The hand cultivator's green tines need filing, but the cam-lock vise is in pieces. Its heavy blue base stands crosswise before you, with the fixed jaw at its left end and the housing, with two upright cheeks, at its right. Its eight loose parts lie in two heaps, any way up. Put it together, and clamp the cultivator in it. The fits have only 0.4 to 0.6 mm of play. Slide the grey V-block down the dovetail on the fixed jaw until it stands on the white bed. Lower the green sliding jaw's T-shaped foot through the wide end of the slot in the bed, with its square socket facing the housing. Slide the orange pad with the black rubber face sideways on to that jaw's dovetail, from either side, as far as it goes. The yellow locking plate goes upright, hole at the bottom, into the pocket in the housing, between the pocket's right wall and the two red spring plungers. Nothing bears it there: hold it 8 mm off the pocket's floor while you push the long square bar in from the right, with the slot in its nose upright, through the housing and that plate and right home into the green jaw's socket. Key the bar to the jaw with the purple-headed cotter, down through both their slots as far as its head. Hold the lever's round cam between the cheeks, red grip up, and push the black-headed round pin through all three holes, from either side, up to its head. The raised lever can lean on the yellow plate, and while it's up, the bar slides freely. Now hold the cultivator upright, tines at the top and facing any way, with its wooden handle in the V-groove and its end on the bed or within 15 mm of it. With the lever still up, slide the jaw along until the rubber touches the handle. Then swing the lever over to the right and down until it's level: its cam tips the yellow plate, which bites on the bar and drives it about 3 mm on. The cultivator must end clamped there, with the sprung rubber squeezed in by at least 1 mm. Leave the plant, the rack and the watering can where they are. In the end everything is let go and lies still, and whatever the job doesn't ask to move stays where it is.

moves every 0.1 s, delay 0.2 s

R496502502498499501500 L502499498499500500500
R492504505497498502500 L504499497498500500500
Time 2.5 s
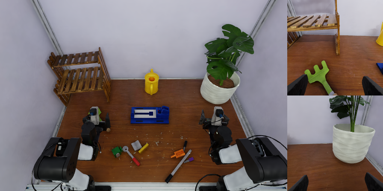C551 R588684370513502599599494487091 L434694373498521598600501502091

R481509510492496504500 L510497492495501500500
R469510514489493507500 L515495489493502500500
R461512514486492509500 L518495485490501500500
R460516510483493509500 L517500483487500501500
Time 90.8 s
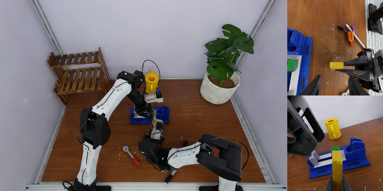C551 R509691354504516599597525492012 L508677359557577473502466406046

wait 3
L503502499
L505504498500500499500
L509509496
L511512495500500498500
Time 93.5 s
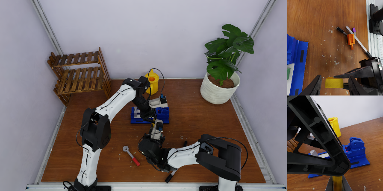C551 R509691354504516599597524492012 L514684355558576472501465406046

L500502500
L500502500
L500502500
L500502500
L500502500
L500502500
L500502500500500500460
L500502500500500500460
L500501500499500500474
L500500500500500500474
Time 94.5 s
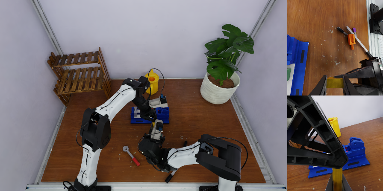C551 R509692354504517599597524492012 L514684356559576473501466406027

L500500500500500500474
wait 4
R500499500500500500514
R500499500500500500514
R500499500500500500512
hold
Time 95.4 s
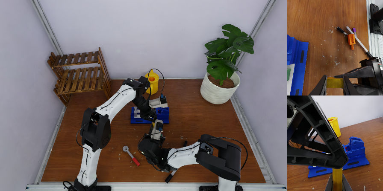C551 R509692354504517599597524492025 L514684356559576473501466406027

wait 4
R500498496
R500498493
R499496485499500499500
R500493478
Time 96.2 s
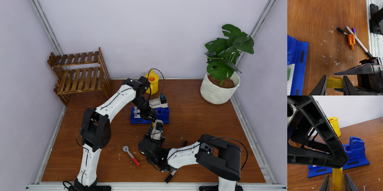C551 R510692354504517598597523492025 L514684356559576473501466406027

R500491472498498497500
R502490472497497495500
R507493476494494490500 L501501505501500499490
R510497478491493485500 L502501510503499498490
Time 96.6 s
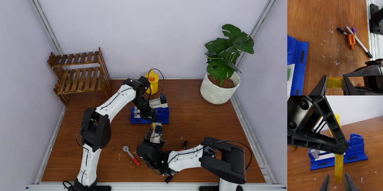C551 R508691348501520598598521495025 L514684356559576473501466406027

R513502479488491482500 L506501524507499494490
R514507477485489480500 L509502537511499491490
R515509478485489481500 L512502548515499488490
R516508479485489482500 L512502556517498487490
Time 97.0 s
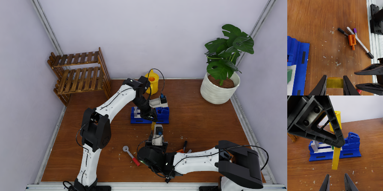C551 R511689342497530595600507501025 L515684358561575475499469405027

R515508482487491485500 L510501551515498488490
R518510487486491485500 L512499551516499488490
R520512491485490484500 L513499552517499487490
R518511494487492486500 L512499544515499489490
